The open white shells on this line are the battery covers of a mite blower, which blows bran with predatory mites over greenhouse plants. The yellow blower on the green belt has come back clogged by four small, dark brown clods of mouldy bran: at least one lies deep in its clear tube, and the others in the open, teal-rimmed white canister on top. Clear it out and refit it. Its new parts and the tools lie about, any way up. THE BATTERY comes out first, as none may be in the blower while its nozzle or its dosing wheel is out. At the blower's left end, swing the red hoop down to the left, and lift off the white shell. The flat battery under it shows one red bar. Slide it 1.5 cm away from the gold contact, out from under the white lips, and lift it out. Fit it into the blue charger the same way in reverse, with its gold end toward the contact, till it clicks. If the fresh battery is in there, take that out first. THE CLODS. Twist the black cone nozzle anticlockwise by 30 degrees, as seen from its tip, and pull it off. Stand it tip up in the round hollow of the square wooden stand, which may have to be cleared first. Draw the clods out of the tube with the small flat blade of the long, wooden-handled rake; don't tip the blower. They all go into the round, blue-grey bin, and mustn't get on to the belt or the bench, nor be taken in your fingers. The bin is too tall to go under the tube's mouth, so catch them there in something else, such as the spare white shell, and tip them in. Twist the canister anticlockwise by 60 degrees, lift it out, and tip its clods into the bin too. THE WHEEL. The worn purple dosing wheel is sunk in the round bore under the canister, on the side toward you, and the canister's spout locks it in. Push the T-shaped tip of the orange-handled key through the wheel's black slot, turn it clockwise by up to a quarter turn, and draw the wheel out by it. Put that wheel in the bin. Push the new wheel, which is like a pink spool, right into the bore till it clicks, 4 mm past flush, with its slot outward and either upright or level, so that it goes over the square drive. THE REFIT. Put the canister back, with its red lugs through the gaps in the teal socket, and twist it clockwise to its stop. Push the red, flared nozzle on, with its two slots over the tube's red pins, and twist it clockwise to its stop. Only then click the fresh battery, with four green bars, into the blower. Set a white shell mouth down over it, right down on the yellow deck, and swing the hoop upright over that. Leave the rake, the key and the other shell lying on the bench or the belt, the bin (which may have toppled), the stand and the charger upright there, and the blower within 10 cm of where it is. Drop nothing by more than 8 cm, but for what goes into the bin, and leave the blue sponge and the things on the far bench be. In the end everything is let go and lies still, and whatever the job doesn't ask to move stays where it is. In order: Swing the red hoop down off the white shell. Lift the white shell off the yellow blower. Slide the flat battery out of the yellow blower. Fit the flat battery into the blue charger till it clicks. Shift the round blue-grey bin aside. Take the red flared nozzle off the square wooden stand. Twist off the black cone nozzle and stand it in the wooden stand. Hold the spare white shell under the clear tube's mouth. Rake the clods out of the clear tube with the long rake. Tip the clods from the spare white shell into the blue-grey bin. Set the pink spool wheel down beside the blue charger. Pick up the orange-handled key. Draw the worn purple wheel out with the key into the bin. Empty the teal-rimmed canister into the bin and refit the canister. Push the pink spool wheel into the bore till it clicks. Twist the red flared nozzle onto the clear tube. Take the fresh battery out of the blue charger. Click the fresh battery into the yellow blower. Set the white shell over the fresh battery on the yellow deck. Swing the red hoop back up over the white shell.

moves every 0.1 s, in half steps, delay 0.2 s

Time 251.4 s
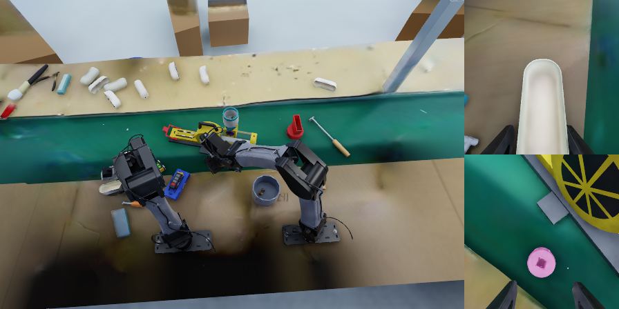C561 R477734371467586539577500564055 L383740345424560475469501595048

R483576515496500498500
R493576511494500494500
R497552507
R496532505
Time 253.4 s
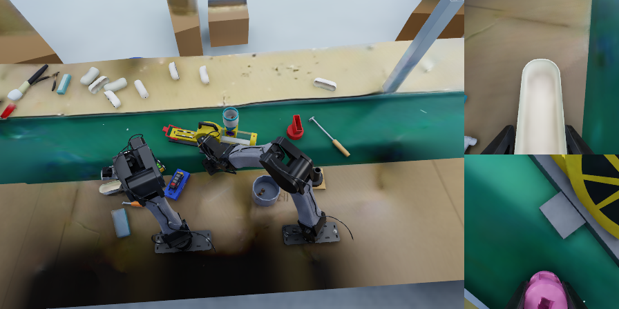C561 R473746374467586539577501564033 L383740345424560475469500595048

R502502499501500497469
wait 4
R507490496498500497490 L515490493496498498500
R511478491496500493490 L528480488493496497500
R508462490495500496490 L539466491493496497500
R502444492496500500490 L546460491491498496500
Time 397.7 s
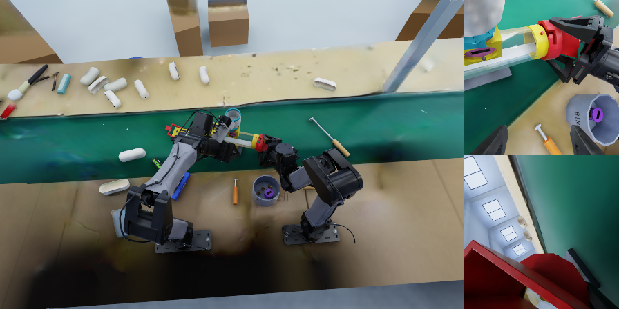C561 R527730389462537585482587454072 L496710367558576529575464444060

R491500505
R491500505499492503490
R489500504499490503490
R489500504501484506490
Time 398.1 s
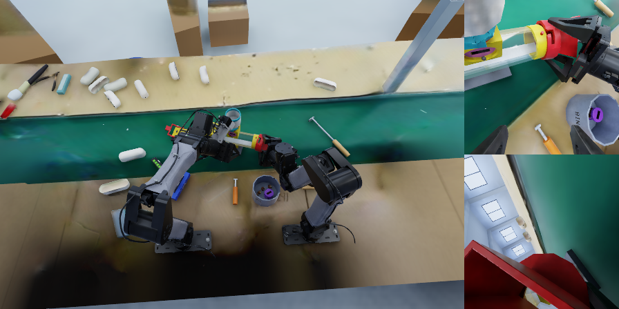C561 R527731389463538585482587453072 L496710367558576529575464444060

R489500502501480506490
R490498503502478508490
R488496500504476507490
R486496499503480505490
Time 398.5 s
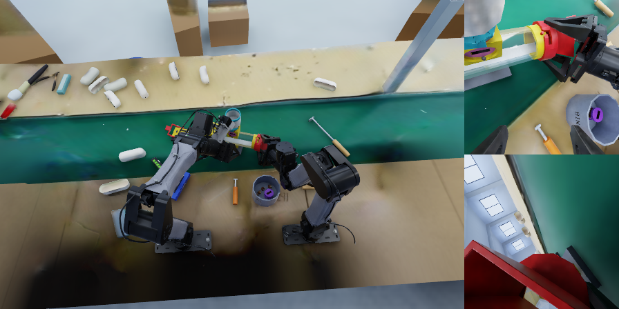C561 R525731390456537582482586452072 L496710367558576529575464444060

R483496499504484502490
R480496498503486501490
R480496498503490501490
R478496499503490501490
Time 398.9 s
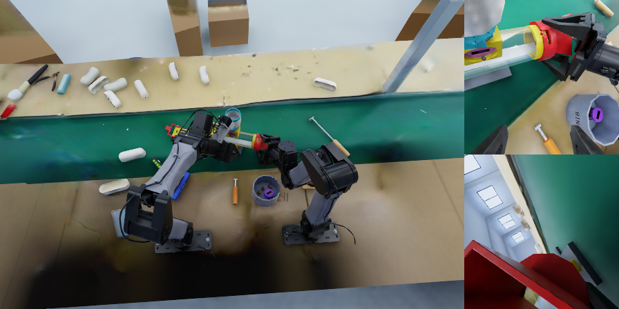C561 R524731390451535580482585451072 L496710367558576529575464444060

R478496499503492501490
R483496499502494499490
R487496498
R491496496
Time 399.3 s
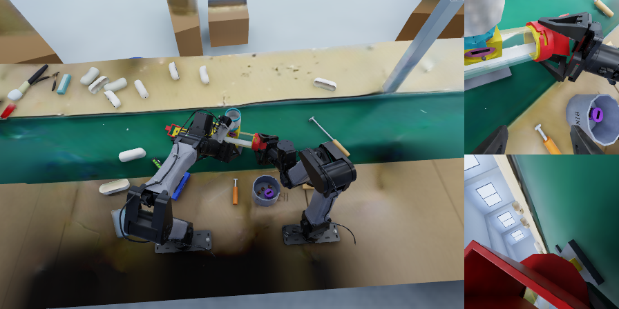C561 R522731391449534579482586451072 L496710367558576529575464444060

R491496496503494501490
R491496496501494502490
R491496496501494502490
R491496496
R491496496
R492496498
R492496498
R492496498
R492496498
R492496498
R492496498
R492496498
R493498497492496502490
R495498499481496504490
R496500498469498507490
R496500498460500510490
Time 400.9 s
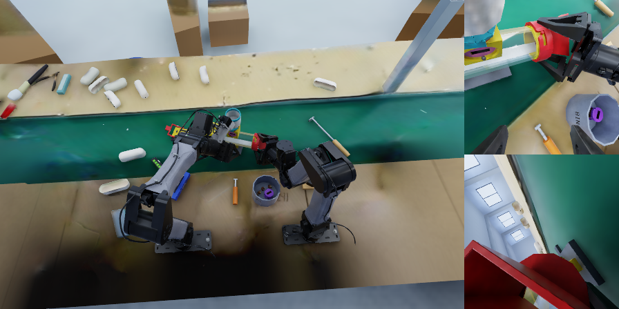C561 R522731391449535579483585451072 L496710367558576529575464444060

R498500497454500513490
R498500497453502514490
R498500497454500513490
R497500495454500513490
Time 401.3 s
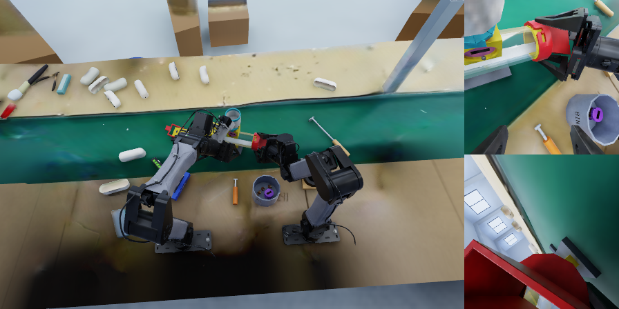C561 R522731391448546572481576438072 L496710367558576529575464444060

R497500495460500510490
R498500492465500507490
R498498492468500505490
R498498492471498506490
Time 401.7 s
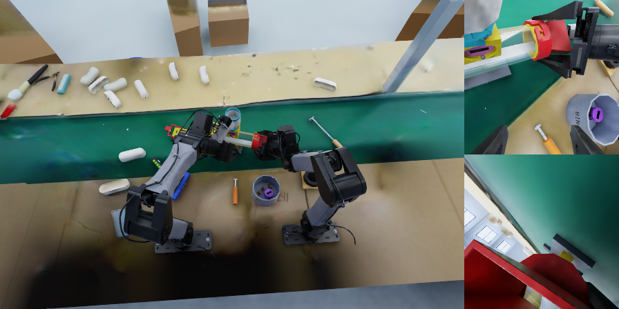C561 R522732391445556562478562424072 L496710367558576529575464444060

R499498494479498503490
R499498494486498504490
R499498494492500502490
R497498495495500503490
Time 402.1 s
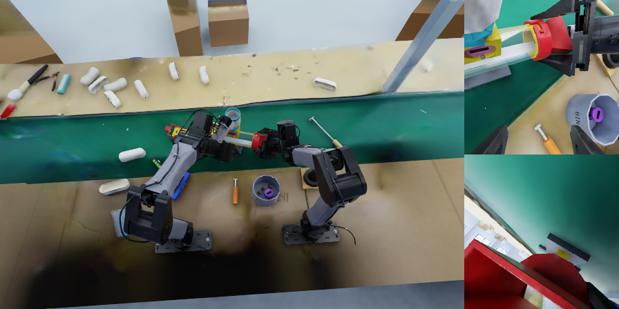C561 R522731391444562555478552418072 L496710367558576529575464444060

R497498495495500503490
R500498496
R500498496
R498498497
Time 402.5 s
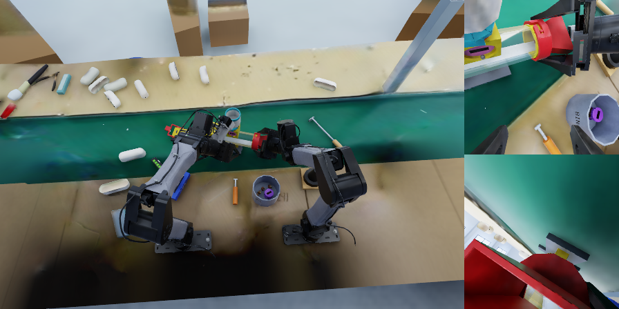C561 R522731391444562554477551417072 L496710367558576529575464444060

R498500497492498502490
R501502497488498503490
R499502498489498502490
R499502498492498502490
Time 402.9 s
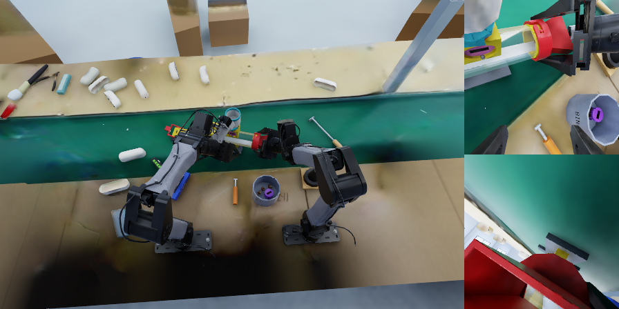C561 R522731391444563553477550417072 L496710367558576529575464444060

hold
hold
hold
R499500498497500502522
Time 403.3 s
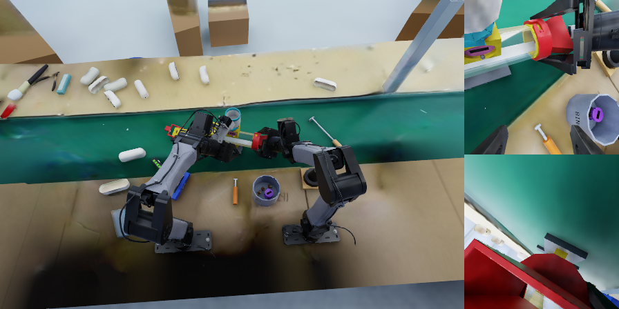C561 R522731391443564551478548415072 L496710367558576529575464444060

R499500498497500502522
R501502497497500502519
R515522493496508493500
R523532491494510490500
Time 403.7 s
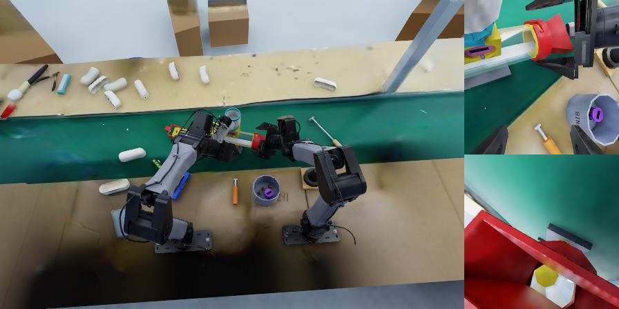C561 R519728392438561550479548415091 L496710367558576529575464444060

R523532491494510490500
R521530492494510490500
R517524494495508491500
R513514499498506492500
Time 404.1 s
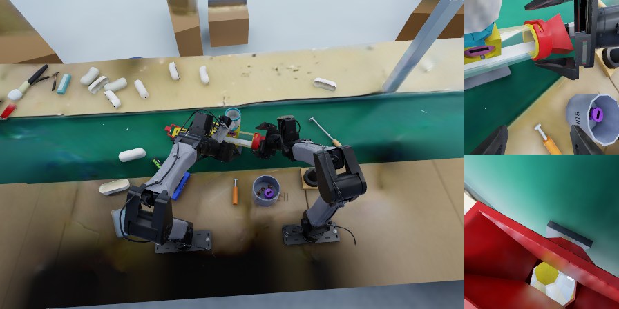C561 R520729391438561549478547414091 L496710367558576529575464444060

R508508498
R505506497
R501504495
R500504496
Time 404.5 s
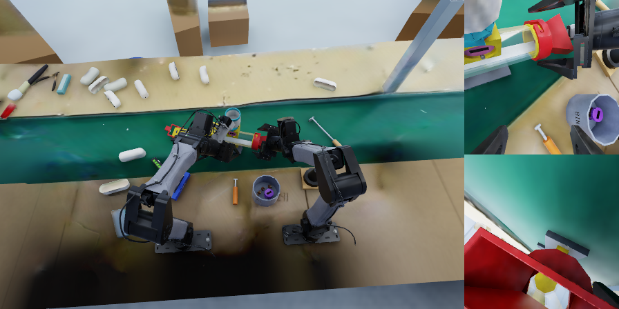C561 R522731391442564551477547415091 L496710367558576529575464444060

R500502496
R500502496
R498502497
hold
hold
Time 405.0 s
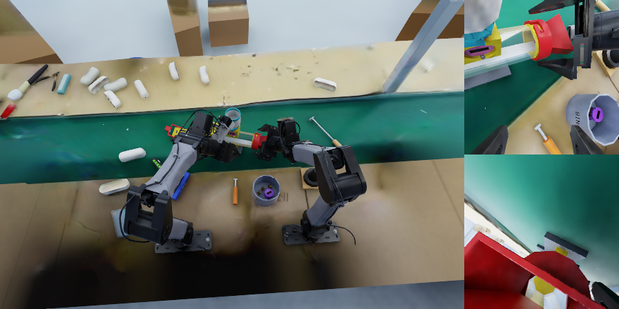C561 R522731391443564551477547415091 L496710367558576529575464444060

hold
R508492481497498499500
R517486466495496499500
R529466455495496499500
R532444453
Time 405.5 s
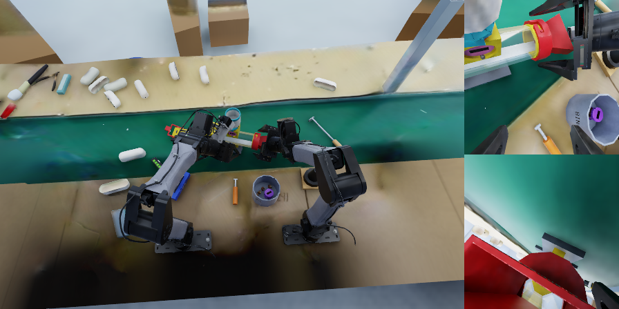C561 R522732390443565550477546414091 L496710367558576529575464444060

R533442454501494502500
R531448458503494501500
R526464458499492498500 L487504501491486496500
R525472457498490497500 L472508503483472494500
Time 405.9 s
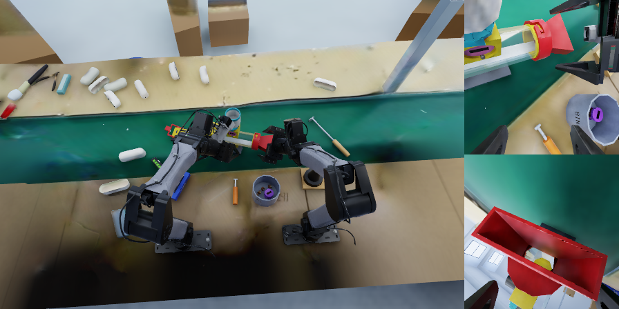C561 R527724384444566550478546414092 L496710367558576529575464444060

R532478453500480484500 L448512506472452491500
R540478450502472473500 L425516508463436489500
R553468449507456458500 L413518510461424489505
R564452455513446448500 L408516511461420489505
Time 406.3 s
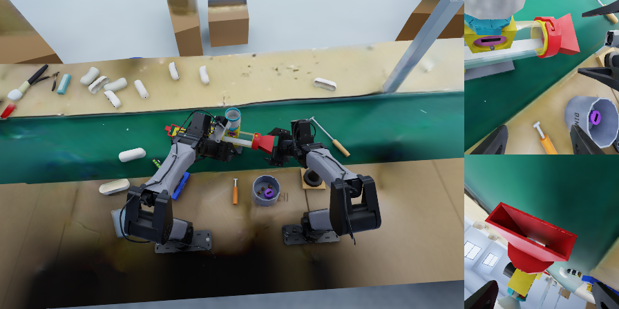C561 R532722377445570546484545412092 L493711368556577530580458458060

R578442463518440440500 L410514510461418489506
R587446459517438436500 L408514511461418489500
R595450457514438433500 L409518508461418489500
R600452456513438432500 L409520508461418489500
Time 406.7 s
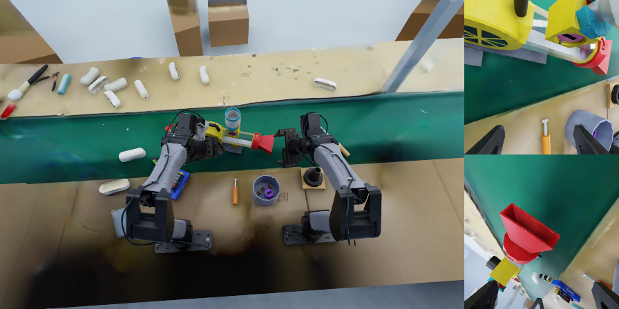C561 R541716373453579538514550414092 L480714370548581535586449499067

R601448458511436433500 L410522510461416489505
R604444459511434433500 L410524510461416489505
R605440460509434434500 L411522511462416488505
R605438460506434433500 L409518512465416488500
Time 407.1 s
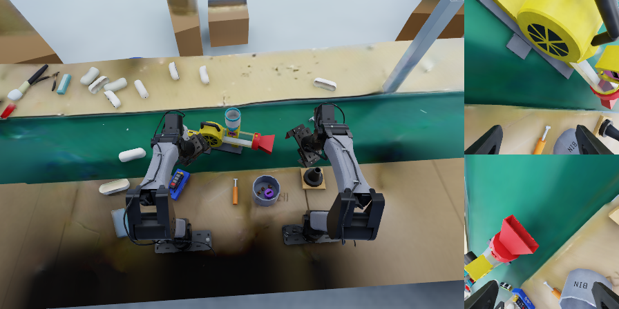C561 R555709369470589533551544427092 L467718371538585536575449542071

R603436461505434434500 L409514512466416490500
R603432461504436432500 L408516511465416488500
R598432465504442437500 L411518507465414488505
R594430469504446441500 L410520503465414488505
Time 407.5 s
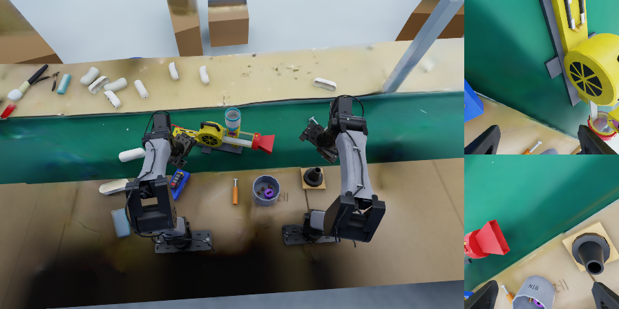C561 R570700366489594531581527448092 L454722373529589534548455576075

R574436476507464454500 L412520497465414488505
R558444484508478467500 L411520495465414488500
R535458488508488479500 L411520493463414489500
R521468492506492487500 L411522488463412489500
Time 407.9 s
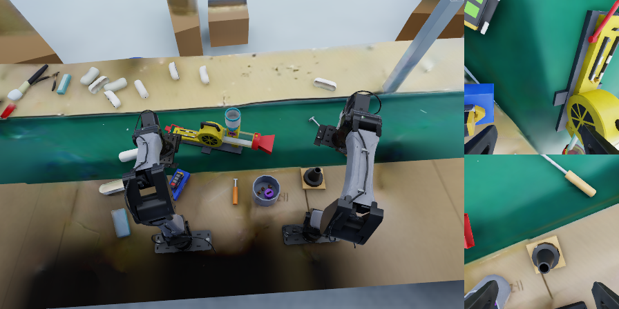C561 R582693363505595531594506467092 L442725374522593530510467594081

R513472494505496490500 L414524484463412489506
R511472496507498491500 L414524482463412489506
R510472497508500493500 L419524481464418491505
R508472498508500493500 L421524482466422490500
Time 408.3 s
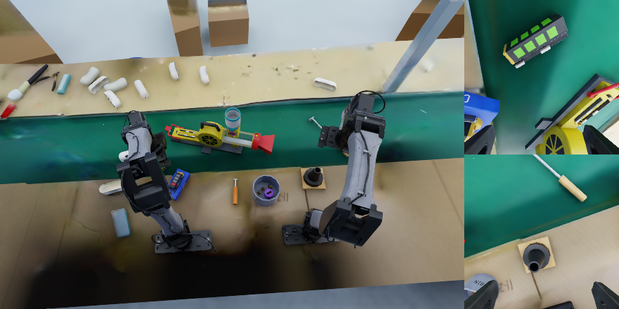C561 R585692362508595532596502471092 L429729374517596524469483593085

R508476498507500496500 L436520483473440493500
R506486499 L447516485478456495500
R503496498 L467508485485474498500
L479504485487484498500
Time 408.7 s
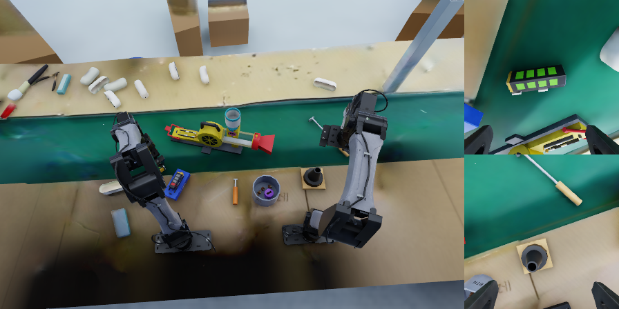C561 R585689361510593535596500472092 L418733374515597518439495579089

L487502482488488500500
L488502484488490500500
L488502484490492499500
L488502484490494499500
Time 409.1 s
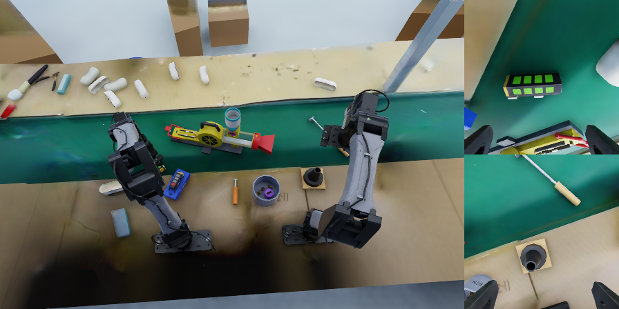C561 R586688361510593535596500472092 L417733375514598517434497575089

L491504485490494499500
L494504487493496500500
L499502494
hold
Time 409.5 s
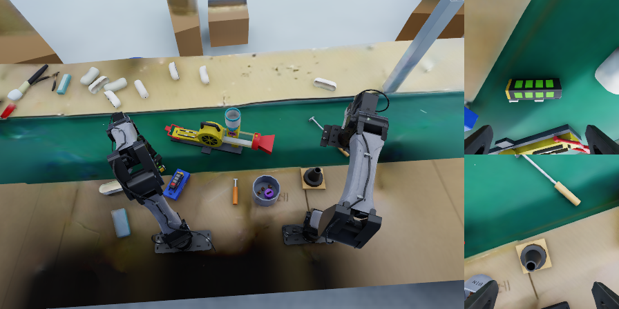C561 R586688361510593535596500472092 L415733373514598514432499573089

hold
hold
hold
L493516504504500502500
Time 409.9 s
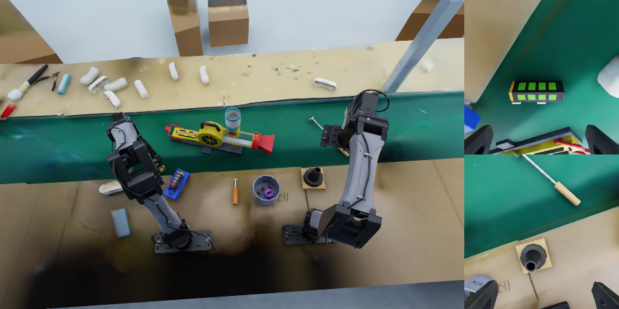C561 R586688361510593535596500472092 L415733372514598512431501573089

L488530507506500506500
L492552510506500506500
L496570512508500505500
L502572508504500502500
L508564505501502502500
L505540509
